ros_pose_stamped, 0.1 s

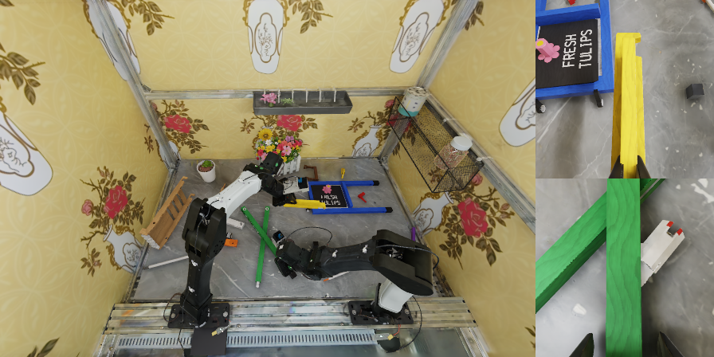R 188 20 20, 42 40 -81, 58 -81 -9, 46. L 358 -33 170, 1 -67 -74, -100 6 -7, 10. Camera -140 64 889, 65 0 -76, -1 -100 -1
right_pose: {position: {x: 0.1884, y: 0.0197, z: 0.0198}, orientation: {x: -0.910, y: -0.279, z: -0.274, w: 0.134}}
right_gripper: {position: 0.0460}
left_pose: {position: {x: 0.3582, y: -0.0335, z: 0.1698}, orientation: {x: 0.632, y: -0.687, z: 0.267, w: 0.238}}
left_gripper: {position: 0.0099}

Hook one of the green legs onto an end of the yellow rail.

right_pose: {position: {x: 0.1882, y: 0.0196, z: 0.0204}, orientation: {x: -0.910, y: -0.280, z: -0.273, w: 0.133}}
right_gripper: {position: 0.0458}
left_pose: {position: {x: 0.3582, y: -0.0335, z: 0.1697}, orientation: {x: 0.632, y: -0.687, z: 0.267, w: 0.239}}
left_gripper: {position: 0.0000}
